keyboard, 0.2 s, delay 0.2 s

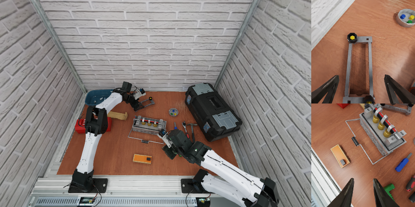R 60 739 297, -45 79 42, 67 0 74, 39. L -118 822 681, 55 77 32, 47 3 -88, 84. Camera 886, 0 77 64, 100 -1 0

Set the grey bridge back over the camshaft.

L> f5 s1 k1
